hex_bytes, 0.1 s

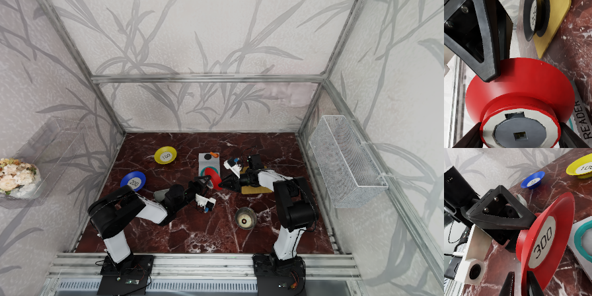R -10 780 413, -96 27 -6, 9 51 86, 15. L -76 798 432, 70 19 69, -14 98 -13, 72. Camera 905, -1 78 63, 100 1 0

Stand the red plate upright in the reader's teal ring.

800800800800800800D7B80080080080080080057E
